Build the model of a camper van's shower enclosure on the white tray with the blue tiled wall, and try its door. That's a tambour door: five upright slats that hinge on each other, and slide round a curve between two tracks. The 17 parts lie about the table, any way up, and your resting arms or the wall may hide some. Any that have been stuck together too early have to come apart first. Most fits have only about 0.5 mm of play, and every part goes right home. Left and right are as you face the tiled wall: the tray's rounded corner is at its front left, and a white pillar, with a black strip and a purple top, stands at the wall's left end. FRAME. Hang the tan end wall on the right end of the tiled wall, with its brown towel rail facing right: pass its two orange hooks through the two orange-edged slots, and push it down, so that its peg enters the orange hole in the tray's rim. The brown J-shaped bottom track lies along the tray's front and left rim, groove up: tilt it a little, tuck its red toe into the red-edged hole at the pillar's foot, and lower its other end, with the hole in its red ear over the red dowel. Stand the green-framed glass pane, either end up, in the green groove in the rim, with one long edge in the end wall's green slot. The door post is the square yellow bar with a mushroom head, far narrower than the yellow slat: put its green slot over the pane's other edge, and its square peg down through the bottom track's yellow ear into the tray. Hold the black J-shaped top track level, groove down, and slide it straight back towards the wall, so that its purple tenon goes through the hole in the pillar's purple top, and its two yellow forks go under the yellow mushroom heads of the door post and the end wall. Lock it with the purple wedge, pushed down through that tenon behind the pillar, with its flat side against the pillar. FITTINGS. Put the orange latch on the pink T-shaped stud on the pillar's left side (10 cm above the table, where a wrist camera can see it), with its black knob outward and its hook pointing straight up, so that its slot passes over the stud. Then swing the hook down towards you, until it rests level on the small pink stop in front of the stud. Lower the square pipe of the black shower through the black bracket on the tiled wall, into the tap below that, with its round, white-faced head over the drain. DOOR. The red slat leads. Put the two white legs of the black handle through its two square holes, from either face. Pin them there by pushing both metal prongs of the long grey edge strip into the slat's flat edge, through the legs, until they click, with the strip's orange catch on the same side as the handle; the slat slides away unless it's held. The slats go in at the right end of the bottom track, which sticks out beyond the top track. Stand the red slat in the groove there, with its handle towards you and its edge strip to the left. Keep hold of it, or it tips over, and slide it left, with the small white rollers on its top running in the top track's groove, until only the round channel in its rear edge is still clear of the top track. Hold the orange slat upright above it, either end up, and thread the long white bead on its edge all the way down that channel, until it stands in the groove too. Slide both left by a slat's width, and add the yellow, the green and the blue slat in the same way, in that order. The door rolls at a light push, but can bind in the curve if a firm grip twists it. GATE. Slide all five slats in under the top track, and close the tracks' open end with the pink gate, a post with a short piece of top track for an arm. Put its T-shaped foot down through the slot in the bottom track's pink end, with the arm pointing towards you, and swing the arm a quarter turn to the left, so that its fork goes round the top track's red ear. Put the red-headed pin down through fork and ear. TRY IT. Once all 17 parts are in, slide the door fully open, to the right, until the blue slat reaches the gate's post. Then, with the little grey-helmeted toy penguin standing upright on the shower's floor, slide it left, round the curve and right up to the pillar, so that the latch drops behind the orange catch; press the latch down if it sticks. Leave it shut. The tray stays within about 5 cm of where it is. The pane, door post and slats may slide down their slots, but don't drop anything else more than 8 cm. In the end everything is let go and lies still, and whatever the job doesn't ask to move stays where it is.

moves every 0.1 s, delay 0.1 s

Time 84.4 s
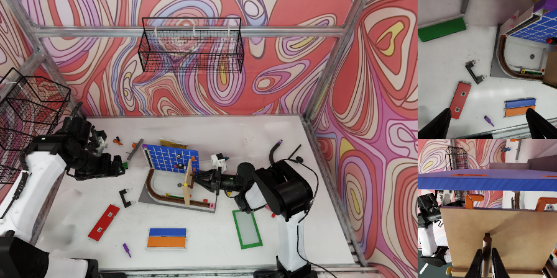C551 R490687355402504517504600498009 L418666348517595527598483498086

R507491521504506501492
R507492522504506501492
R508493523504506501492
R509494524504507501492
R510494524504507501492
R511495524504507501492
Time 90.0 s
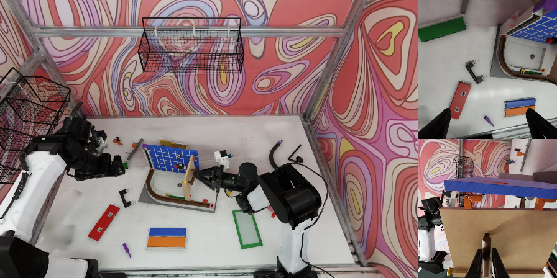C551 R491682356403503526504600504009 L418666348517595527598483498086

R498499495497496500492
R498499495497496501492
R498499494498496501492
R498500494499496501492
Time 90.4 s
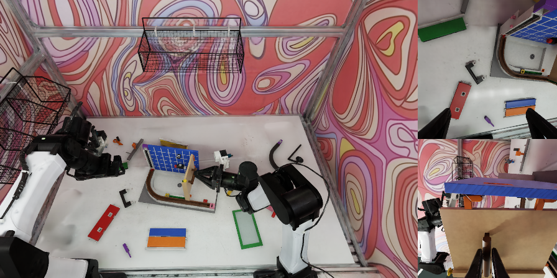C551 R491681356403503525503600502009 L418666348517595527598483498086

R498500494499496500492
R497501494500496500492
R497501494500497500492
R498502495
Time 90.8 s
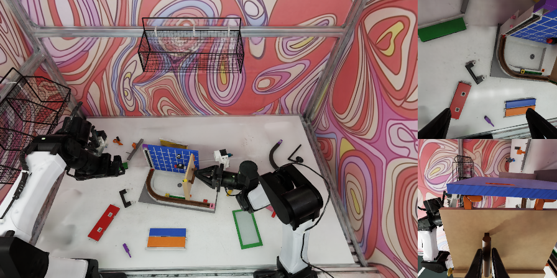C551 R491681356403502524503600502009 L418666348517595527598483498086

R498503495
R498503495
R498504496
R498505496
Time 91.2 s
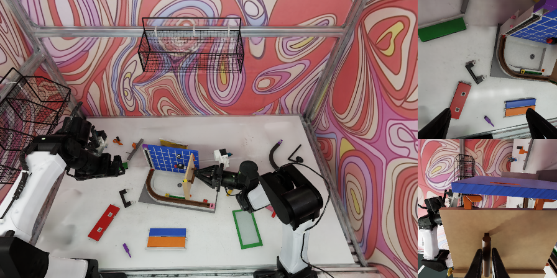C551 R491680356403501524502600504009 L418666348517595527598483498086

R498505496
R497507495497498499491
R496510495495497499492
R497510496495497499491
R496512496494497498491
R496515496493497498491
R496515496493497498492
R496515496493497498492
R496514496493497498492
R496512496494497498491
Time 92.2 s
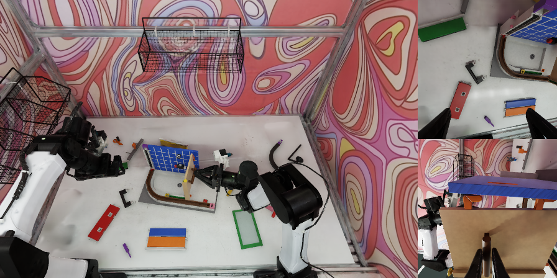C551 R491681356403502523503600503009 L418666348517595527598483498086

R496513496493497498491
R497512496494497498491
R498510497495498498492
R499505498496499499491
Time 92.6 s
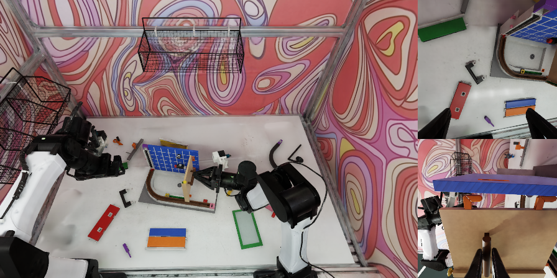C551 R490684355402504521504600499009 L418666348517595527598483498086

hold
hold
hold
hold
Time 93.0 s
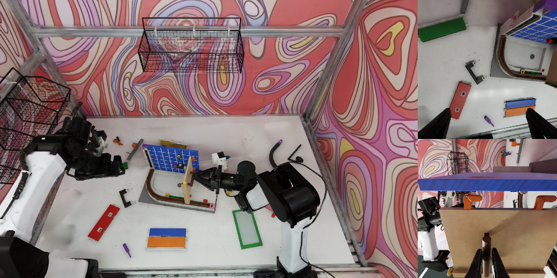C551 R490684355402505521504600497009 L418666348517595527598483498086

hold
R502499503501501501491
R503500505
R504500506502502502491
R504500507503502502491
R504498506503502502491
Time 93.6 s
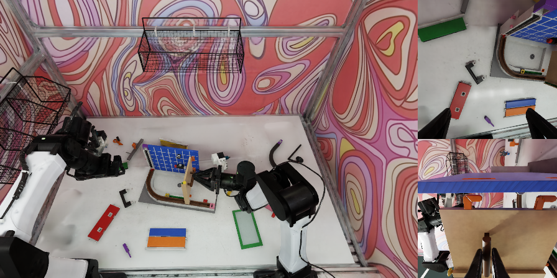C551 R490686356402505521504600495009 L418666348517595527598483498086

R503496505503502502491
R503494504504501502491
R503495504503501501491
R504496504503502501491
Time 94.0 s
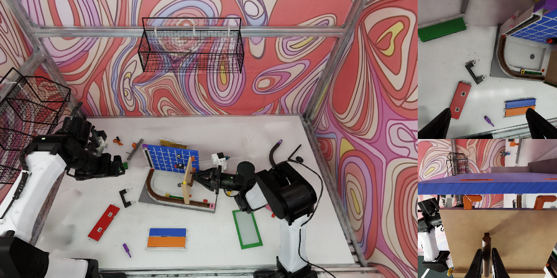C551 R490685356402504521504600496009 L418666348517595527598483498086

R504497504503502501491
R504497503503502501491
R503499503
R502500501
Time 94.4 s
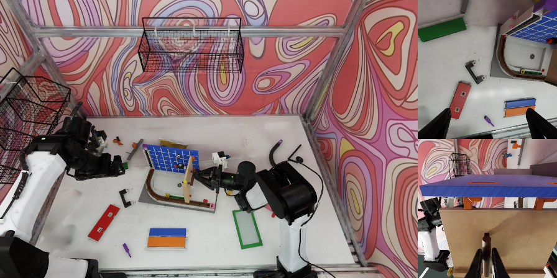C551 R490684357402503522502600498009 L418666348517595527598483498086

hold
hold
hold
R501505500
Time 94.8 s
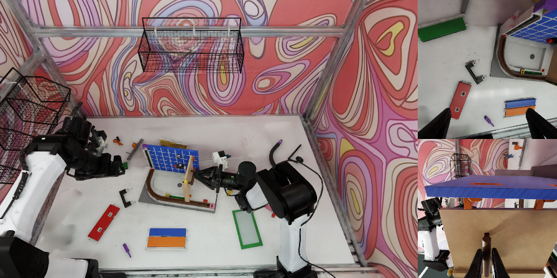C551 R491684357402502522502600499009 L418666348517595527598483498086

R501507501
R501510501498500499491
R501510500
R501505500
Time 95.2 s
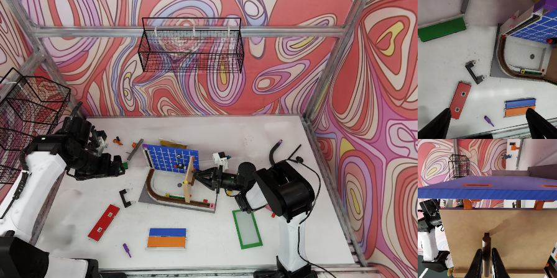C551 R491687357403503522503600497009 L418666348517595527598483498086

R500502499
R500500499
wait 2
R500500500
R500500501
R500500502
R500499502
R501499503
R501498503
R502499503
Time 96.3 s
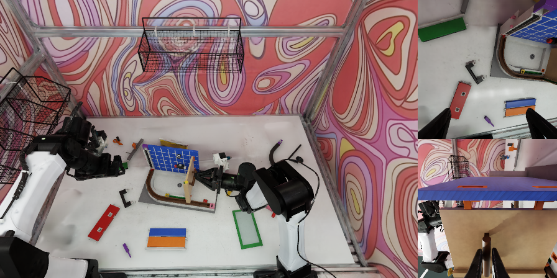C551 R492687357402504522503600497009 L418666348517595527598483498086

R502499503
R501500504
R500500504
R498500504
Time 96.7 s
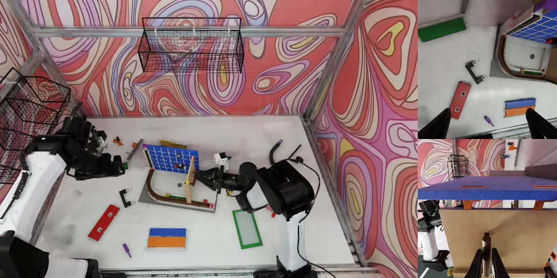C551 R492687357402504521503600497009 L418666348517595527598483498086

R497499504
R497499506
R498499509
R498499509
R499500508
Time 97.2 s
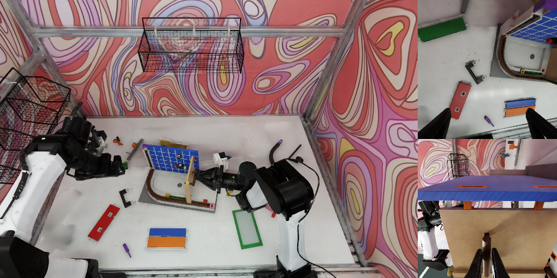C551 R491687357402503520503600497009 L418666348517595527598483498086

R500499508
R500499507
R500500507
R500500507
R500500506
